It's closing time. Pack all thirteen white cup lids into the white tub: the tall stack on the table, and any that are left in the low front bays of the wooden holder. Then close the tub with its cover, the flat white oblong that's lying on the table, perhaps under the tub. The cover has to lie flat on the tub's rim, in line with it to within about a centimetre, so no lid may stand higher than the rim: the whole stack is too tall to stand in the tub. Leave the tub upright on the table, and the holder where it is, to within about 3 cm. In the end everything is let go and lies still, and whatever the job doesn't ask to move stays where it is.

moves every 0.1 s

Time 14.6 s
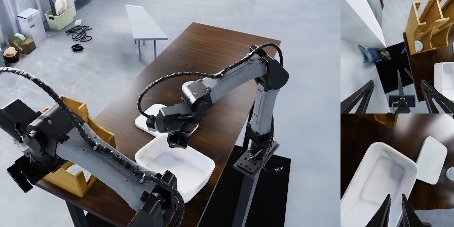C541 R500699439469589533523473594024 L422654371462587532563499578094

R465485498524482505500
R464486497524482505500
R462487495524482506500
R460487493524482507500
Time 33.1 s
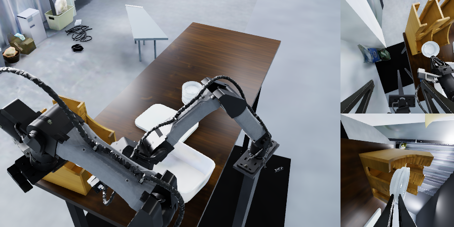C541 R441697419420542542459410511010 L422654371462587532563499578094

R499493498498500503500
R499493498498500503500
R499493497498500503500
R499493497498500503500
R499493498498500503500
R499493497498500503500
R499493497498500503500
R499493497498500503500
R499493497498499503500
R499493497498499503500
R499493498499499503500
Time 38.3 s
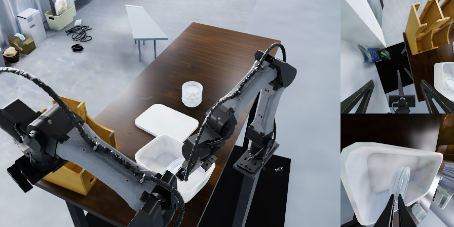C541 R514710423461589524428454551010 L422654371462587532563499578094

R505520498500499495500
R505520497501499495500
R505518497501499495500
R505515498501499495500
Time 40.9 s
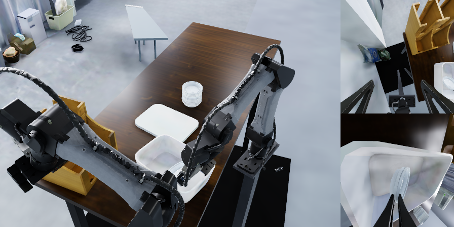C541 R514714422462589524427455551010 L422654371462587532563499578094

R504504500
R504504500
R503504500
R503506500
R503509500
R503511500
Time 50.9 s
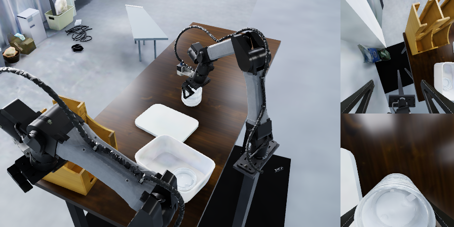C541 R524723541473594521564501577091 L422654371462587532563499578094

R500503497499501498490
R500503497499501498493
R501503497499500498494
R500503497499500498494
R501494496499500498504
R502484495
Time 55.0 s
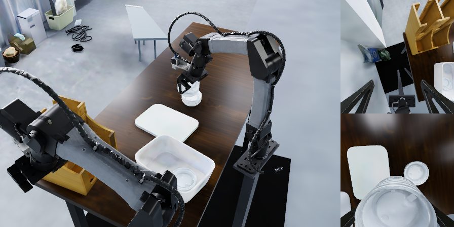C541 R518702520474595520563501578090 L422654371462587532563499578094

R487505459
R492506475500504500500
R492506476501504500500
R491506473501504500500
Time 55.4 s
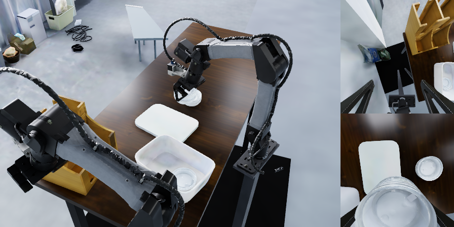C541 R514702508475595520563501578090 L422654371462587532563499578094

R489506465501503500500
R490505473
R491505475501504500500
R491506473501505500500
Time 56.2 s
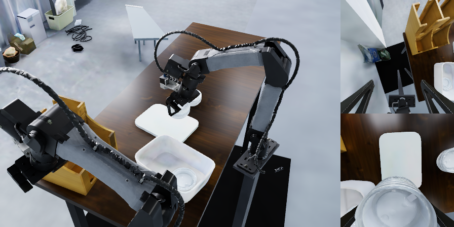C541 R507702486473594520562501578090 L422654371462587532563499578094

R490506465501504499500
R494507473500504499500
R495507476501505498500
R494507474501505498500
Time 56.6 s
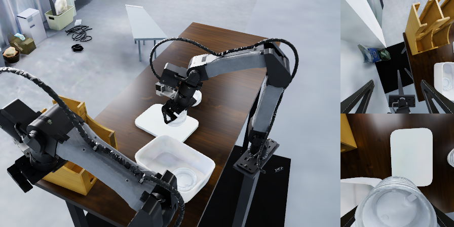C541 R503702475472594520563502578090 L422654371462587532563499578094

R491508466501504497500
R492508474501504498500
R491507477501505498500
R489506475502505498500
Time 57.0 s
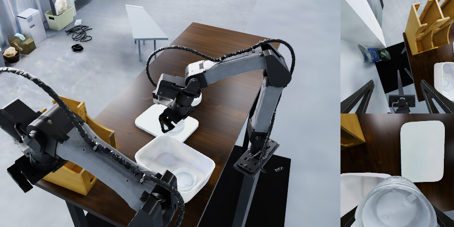C541 R501702464472594520563502578090 L422654371462587532563499578094

R486506468502504498500
R488506475502503498500
R490510477502505498500
R490513475503505497500
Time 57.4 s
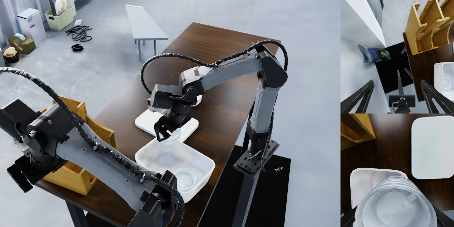C541 R497703453472594520563502578090 L422654371462587532563499578094

R488515471503504497500
R489527472502503498500
R491536481502504498500
R493545493503505499500
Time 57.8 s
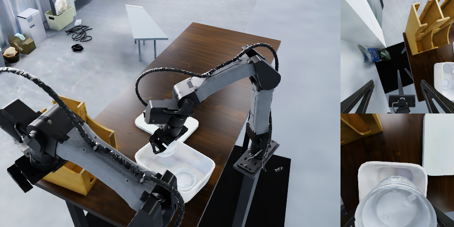C541 R494708443473594520563502577090 L422654371462587532563499578094

R496550500503504499500
R499544504503503499500
R497536504503502500500
R494530503
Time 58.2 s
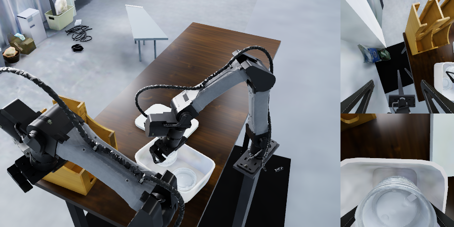C541 R494719442475594521565501576090 L422654371462587532563499578094

R496529504
R499527504
R500525504503500499500
R501523504503500499500
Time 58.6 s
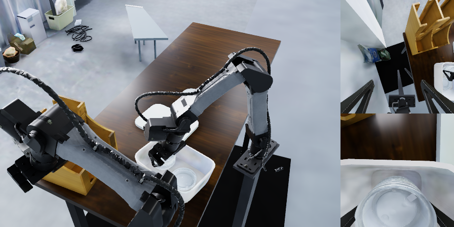C541 R493723442473594521565502576090 L422654371462587532563499578094

R501523504503500498500
R502523505503500497500
R502523505503500497500
R504522505503500497500
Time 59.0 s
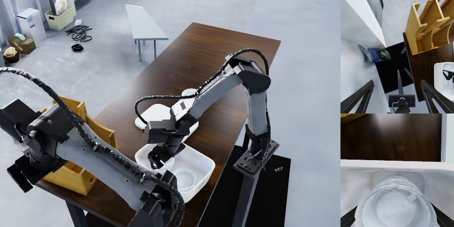C541 R492726442473594520565503576090 L422654371462587532563499578094

R505519505503500497500
R505517505503500497500
R504515505503500497500
R505515505503500497500
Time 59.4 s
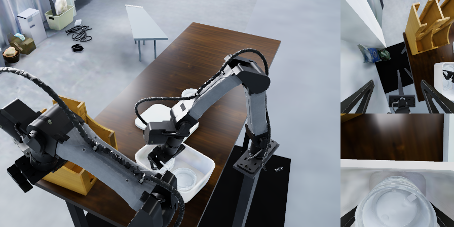C541 R492727442472594520565503576090 L422654371462587532563499578094

R505515505503500496500
R506515505503500496500
R506515505503500496500
R506515505503500496500
R506515505503500496500
R506515505503500496500
R506515505503500496500
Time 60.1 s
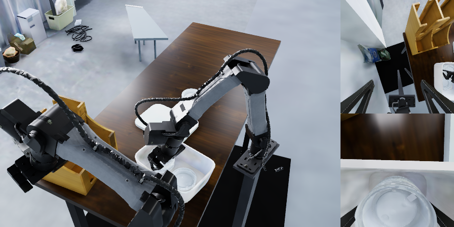C541 R492728442473594521565502576090 L422654371462587532563499578094

R505513505503500497500
R503507504503500498500
R503505504
R503505503
R503505503
R503505503
R503505503
R503505503
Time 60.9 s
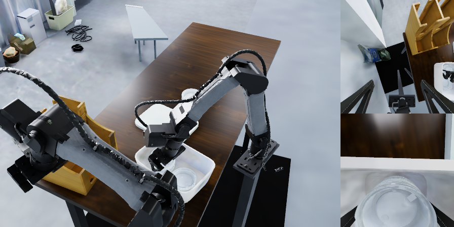C541 R493729442474594522565501576090 L422654371462587532563499578094

R503505503
R503505503
R503505503
R503505503501500498514
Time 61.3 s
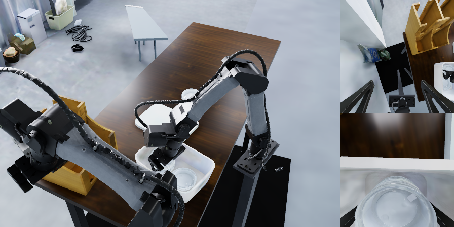C541 R493729442473594522565501576090 L422654371462587532563499578094

R503505503
R503505503
R502502502
R500498501
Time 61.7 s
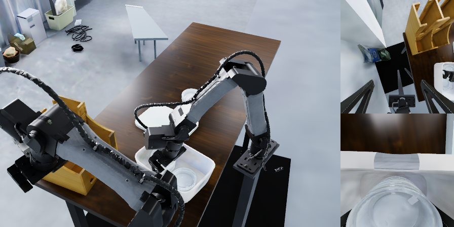C541 R493731443475594523565498576092 L422654371462587532563499578094

R500498500
R502486498
R504474496
R505460496
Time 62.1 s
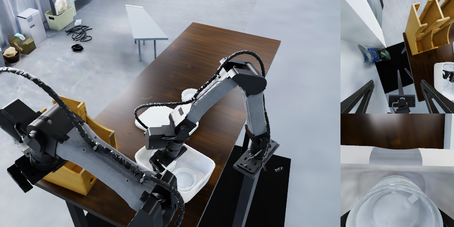C541 R495730443477594524565496576092 L422654371462587532563499578094

R503445494
R502431496499501504500
R505425501499501503500
R514442516
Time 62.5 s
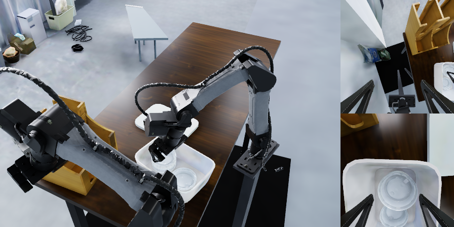C541 R494713442473594523565500576092 L422654371462587532563499578094

R522461530
R527478539
R528488541
R526491537499497498500
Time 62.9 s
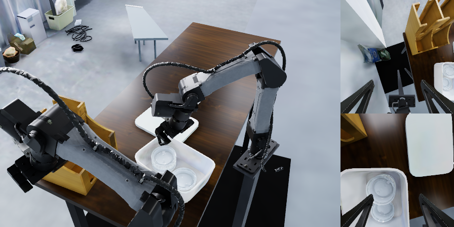C541 R501707456476593526568497573092 L422654371462587532563499578094

R523491535498495500500
R520491534497495501500
R518491533497494502500
R516492532496494503500
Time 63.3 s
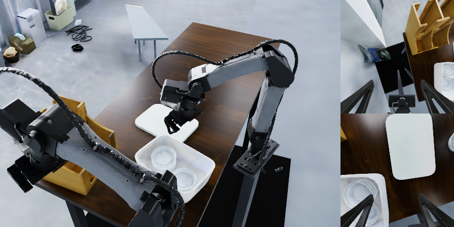C541 R509706470479594527569495572092 L422654371462587532563499578094

R515493531497493503500
R513494532497493504500
R512495531497493505500
R511496532497493505500
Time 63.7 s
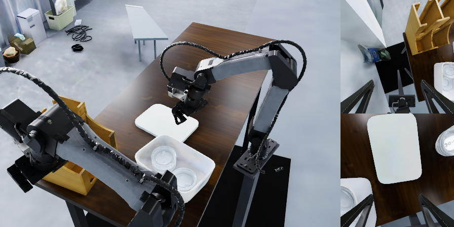C541 R516707483481595526570495571092 L422654371462587532563499578094

R510496532498492506500
R508496532498492506500
R508497532499492506500
R507498533499492507500
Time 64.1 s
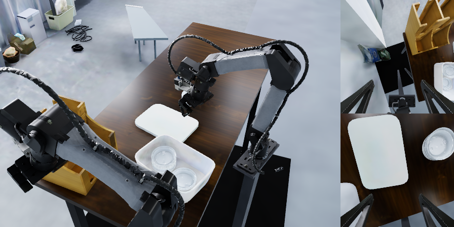C541 R522709496481595525570495571092 L422654371462587532563499578094

R507500533499492506500
R507503533499492506500
R506505534499492505500
R505505535500492506500
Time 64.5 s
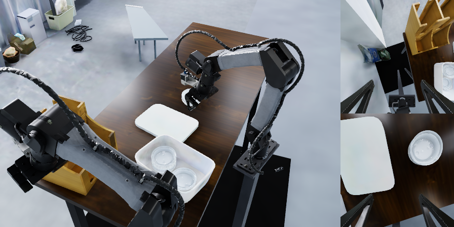C541 R529712509482595524570496571092 L422654371462587532563499578094

R504504536500492506500
R502501536501492507500
R499498534502492508500
R494493530503492508500
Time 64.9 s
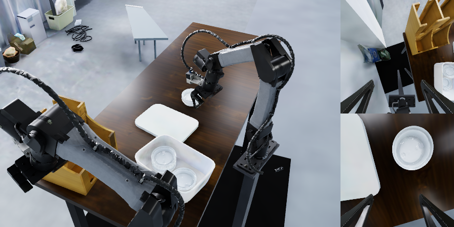C541 R535717519483596521570497572092 L422654371462587532563499578094

R491491526503493508500
R490490523503494508500
R491491521503495508500
R492491518502495508500
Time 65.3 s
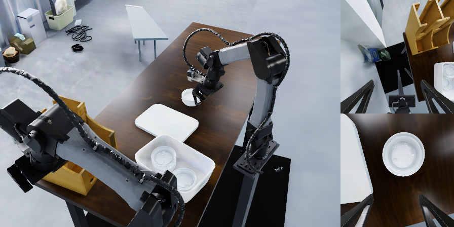C541 R537719524482596521568497573092 L422654371462587532563499578094

R491490515502495508500
R490489515502496507500
R490489514503496507500
R490490514502497507500
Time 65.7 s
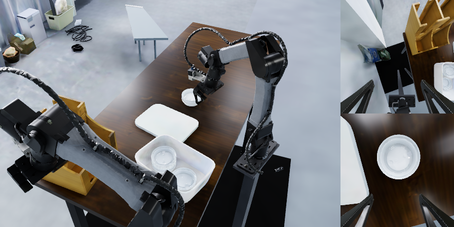C541 R537719527481596521567497574092 L422654371462587532563499578094

R491490513502497507500
R490489511502497507500
R489488508502497507500
R488488507502497507500
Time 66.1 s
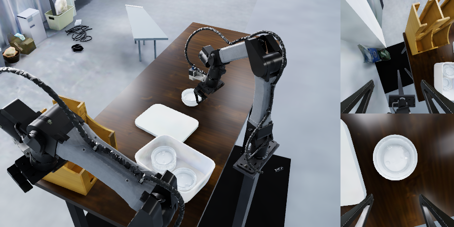C541 R538720528481596521567497574092 L422654371462587532563499578094

R488488507502497507500
R488487507502497507500
R488488506502497507500
R488488506502497507500
R488488506502497507500
R488488506502497507500
R488488506502497507500
R490489506502498506500
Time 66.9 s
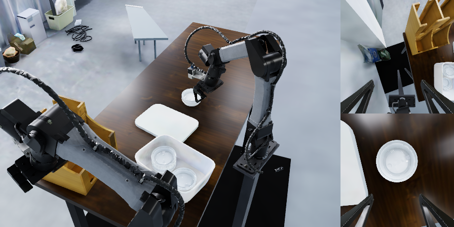C541 R536718529478595522566498575092 L422654371462587532563499578094

R493492504501499505500
R497495501
R498497500
R499497500
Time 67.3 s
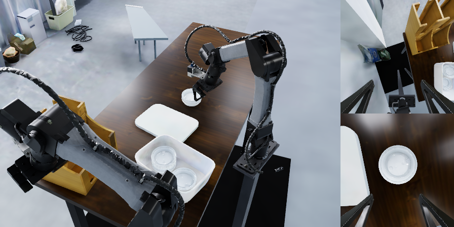C541 R535717530475594522566500575092 L422654371462587532563499578094

R499497500
R499497500
R499497500
R499497500
R499497501
R500497501
R500497501
R500498501
R500498501
R500498501
R496511506
R492524511
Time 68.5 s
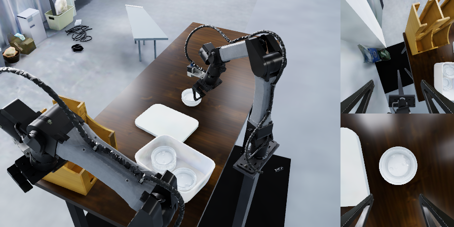C541 R535718531474594522566500576092 L422654371462587532563499578094

R487536516
R484542517
R481533519
R477519522
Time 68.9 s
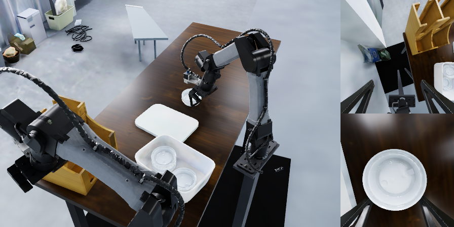C541 R531730536475595520565501576092 L422654371462587532563499578094

R474507524503501501500
R475505523503501501500
R485506512
R494508504499502498500
